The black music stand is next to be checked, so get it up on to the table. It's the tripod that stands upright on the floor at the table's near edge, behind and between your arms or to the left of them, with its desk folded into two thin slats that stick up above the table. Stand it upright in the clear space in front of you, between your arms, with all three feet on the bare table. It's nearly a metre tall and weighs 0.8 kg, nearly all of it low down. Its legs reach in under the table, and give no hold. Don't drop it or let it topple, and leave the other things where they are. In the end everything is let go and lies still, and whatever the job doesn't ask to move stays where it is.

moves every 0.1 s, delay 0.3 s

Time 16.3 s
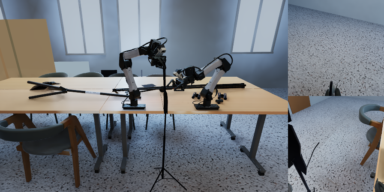C519 R546591542411524462460500592092 L530543511536534413407501462003

R490530481500498498500 L479487482501516503498
R487527478499498501500 L477485481502518504498
R484534473499496501500 L473480481502519503498
R489533482 L480489483501516503498
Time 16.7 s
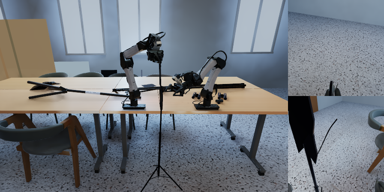C519 R542597533413519455454500589092 L523534509524534409403502475003

R489533483500498498500 L483492483501515504498
R486528480499498501500 L484492482501515504498
R483536475499498500500 L482490482502516504498
R486527481 L487497483502513504498
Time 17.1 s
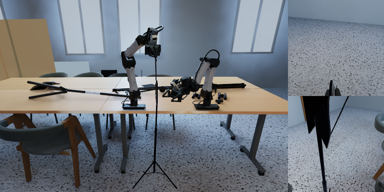C519 R538604525414514451450499587092 L516525507513534407401502487003

R482520482498499501500 L490501484502512504498
R477518481497500503500 L492503483502511504498
R474528477498500502500 L492502483503511505498
R482526483 L494506484503510505498
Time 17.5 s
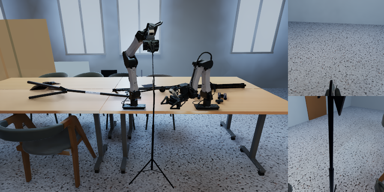C519 R534615519416513448447500585092 L511519506506533406400503495003

R483522487499500501500 L497511484503508505498
R482518489498501502500 L499515484504507505498
R482522488 L500515485504507505498
R485523490 L501515485504506505498
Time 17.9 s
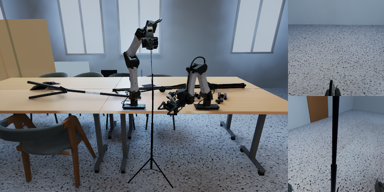C519 R529622513416512446446500584092 L509515506503532405400503498003

R487516491499501501500 L501516485504506505498
R489510494 L501515488503505505498
R491511495 L499510492502504505498
R491510496 L497507497501503504498
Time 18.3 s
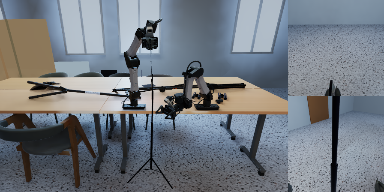C519 R524629510416510446446500584092 L509516504500533406400503501003

R491510496 L498506497501502504498
R492511496 L500506498502501503498
R492510496 L501505499502500502498
R492511496 L502505499
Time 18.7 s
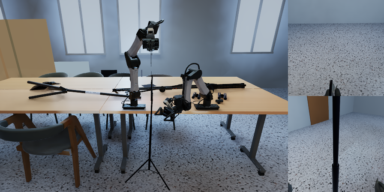C519 R523632509416509446446500584092 L509518502496534406400501505003

R492509498 L503503500
R494506498 L503502500
R495504499 L502501500
R495503499 L502501500
